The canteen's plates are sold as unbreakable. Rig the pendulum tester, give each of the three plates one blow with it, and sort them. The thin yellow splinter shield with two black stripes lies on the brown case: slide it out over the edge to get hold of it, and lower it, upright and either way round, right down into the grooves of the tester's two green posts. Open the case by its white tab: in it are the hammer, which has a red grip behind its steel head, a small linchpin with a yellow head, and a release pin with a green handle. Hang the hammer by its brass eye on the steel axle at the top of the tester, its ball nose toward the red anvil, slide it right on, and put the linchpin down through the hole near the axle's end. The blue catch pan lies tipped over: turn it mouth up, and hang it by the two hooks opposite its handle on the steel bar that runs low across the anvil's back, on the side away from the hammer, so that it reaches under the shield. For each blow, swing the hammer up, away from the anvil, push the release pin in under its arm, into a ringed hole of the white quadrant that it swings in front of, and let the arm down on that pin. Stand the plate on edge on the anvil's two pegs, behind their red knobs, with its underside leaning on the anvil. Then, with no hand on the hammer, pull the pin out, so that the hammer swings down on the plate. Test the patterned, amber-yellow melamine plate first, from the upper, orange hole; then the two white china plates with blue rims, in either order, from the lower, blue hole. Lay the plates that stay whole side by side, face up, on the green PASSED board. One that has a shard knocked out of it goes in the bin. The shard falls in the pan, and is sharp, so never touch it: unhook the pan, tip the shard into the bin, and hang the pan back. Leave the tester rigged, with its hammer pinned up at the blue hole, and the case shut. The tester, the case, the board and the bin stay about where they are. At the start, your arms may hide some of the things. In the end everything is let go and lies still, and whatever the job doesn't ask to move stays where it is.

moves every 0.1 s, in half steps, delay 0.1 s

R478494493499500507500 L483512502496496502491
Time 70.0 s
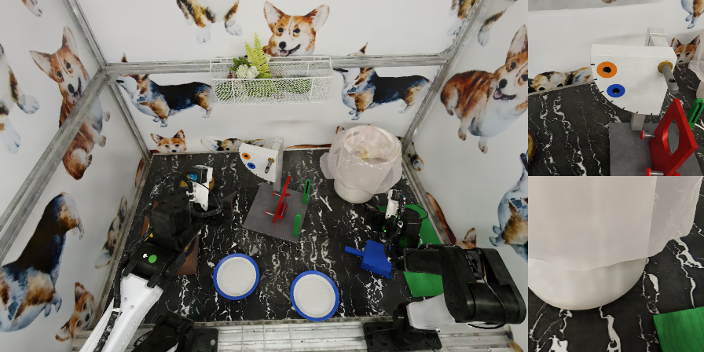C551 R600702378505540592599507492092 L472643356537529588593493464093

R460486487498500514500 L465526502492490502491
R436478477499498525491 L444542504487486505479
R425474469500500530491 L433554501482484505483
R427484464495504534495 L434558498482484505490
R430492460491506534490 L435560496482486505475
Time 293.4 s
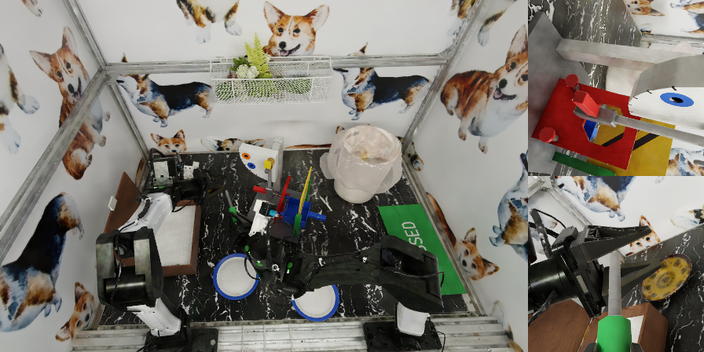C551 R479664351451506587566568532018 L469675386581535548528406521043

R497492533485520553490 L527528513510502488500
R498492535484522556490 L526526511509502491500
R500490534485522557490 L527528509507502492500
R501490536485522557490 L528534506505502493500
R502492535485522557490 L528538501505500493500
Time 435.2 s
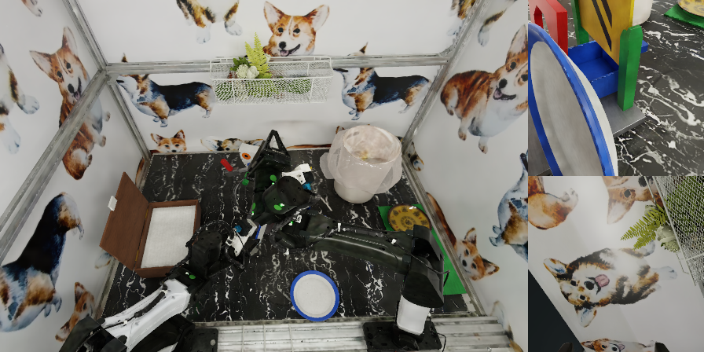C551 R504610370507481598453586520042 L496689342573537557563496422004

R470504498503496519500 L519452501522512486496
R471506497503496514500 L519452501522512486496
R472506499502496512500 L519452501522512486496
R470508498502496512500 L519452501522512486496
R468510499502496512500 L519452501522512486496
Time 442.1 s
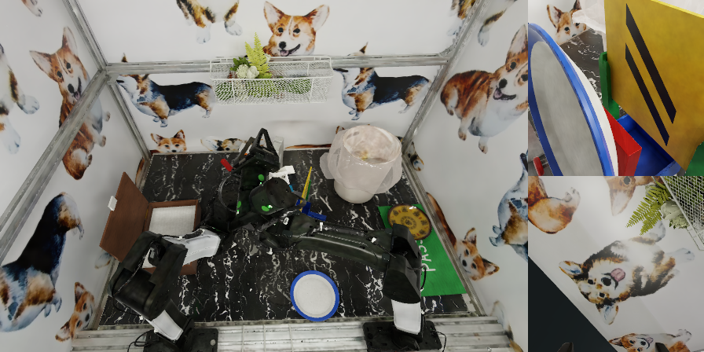C551 R498608369509480598440577521042 L509684372579527555557501418004

L497516499
L497516499
L497516499
L497516499
L497516499
L499514498
L499510498
L499506498
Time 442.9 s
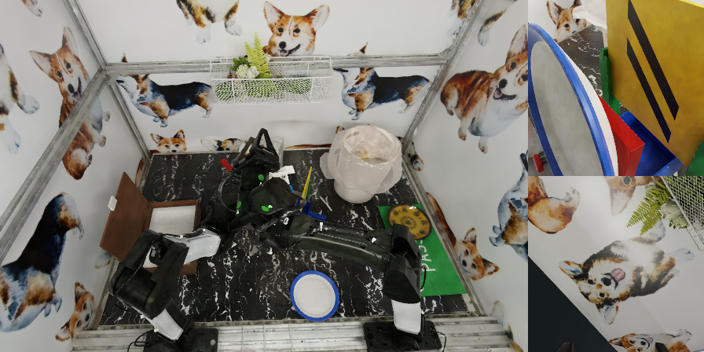C551 R498608369509480598440577521042 L509685372579528555557500418004

L499506498
L499506498
L499506498
L499506498
L499506498
L499506498
L499506498
L499504498
L499504498
hold
L499504498
L499504498
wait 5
L499508498
L500514500
L498516501
L499516503504500498496
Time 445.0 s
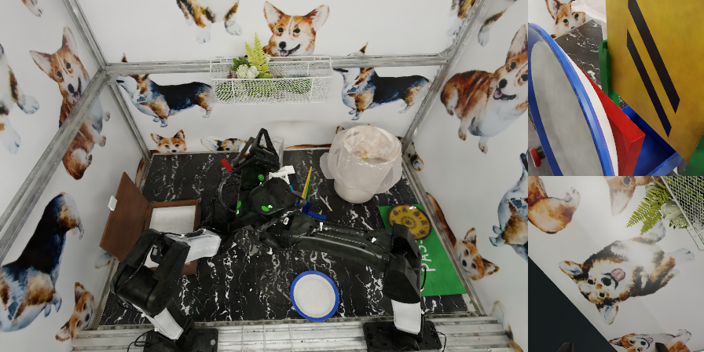C551 R498608369509480598440577521042 L509688372578530554557499418004

L499512503
L500510504506502499496
L500506504506502499496
L500506504506502499496
L501504502
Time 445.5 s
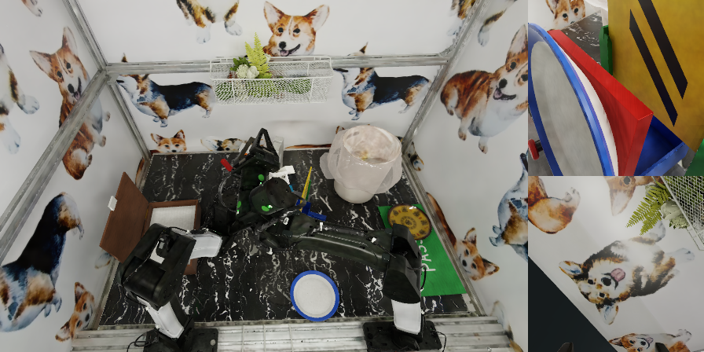C551 R498608369509480598440577521042 L508691373579529555557500418004

hold
hold
hold
hold
L500500500500500500514
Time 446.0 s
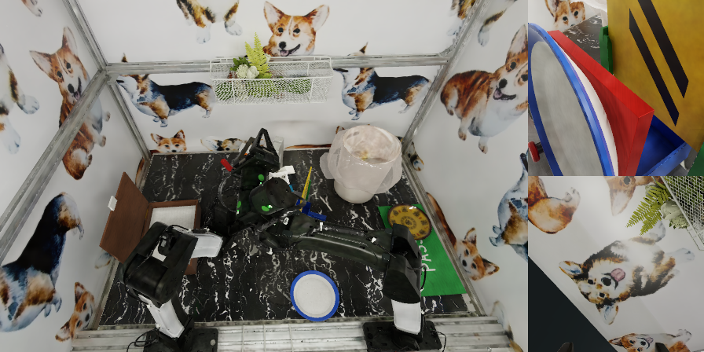C551 R498608369509480598440577521042 L508692373579528555557501418004

L500500500500500500514
L500502500500500500512
L499506498
L499510498
L498514496494498501500
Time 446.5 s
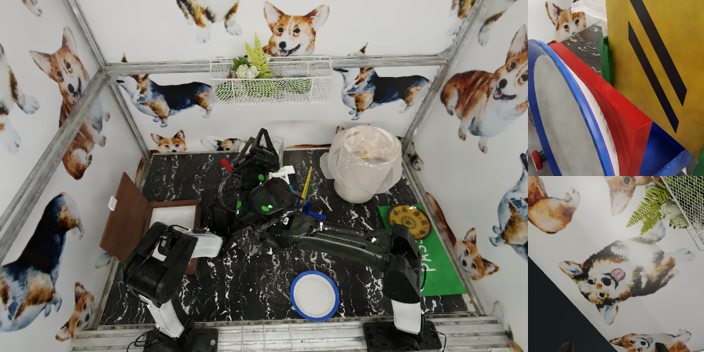C551 R498608369509480598440577521042 L509690373580525555556503417017

L498514496494498501500
L496514497492498502500
L496516497492498502500
L498516496492498502500
L498516496490498503500
L496518497490498503500
L486514489490498503500
L474510480490498503500
L463504472490498503500
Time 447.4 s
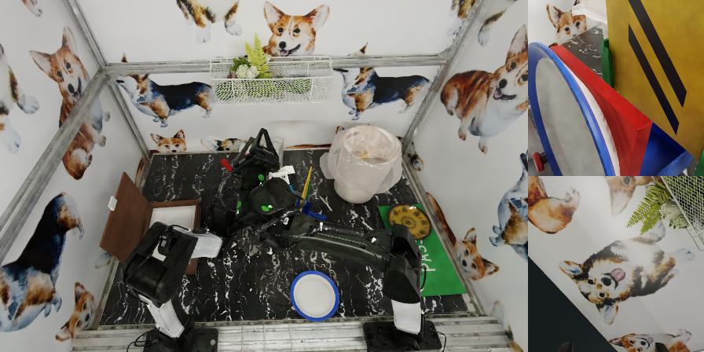C551 R498608369509480598440577521042 L507691372579526555557503418017

L460492467495500503500
L457484473489498497500
L452488477479498490500
L451494487466496482507
L451496492455494474507
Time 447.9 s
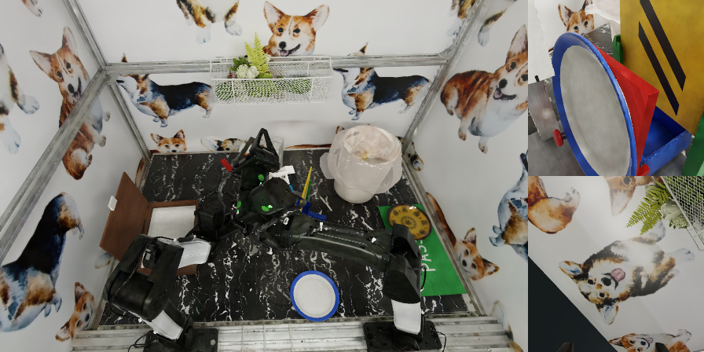C551 R498608369509480598440577521042 L498686370579523557559499419020

L455498496448494469509
L458498497446494465506
L465496502443492464506
L470494507445492463500
R491518505499500494500 L473494514445494463506
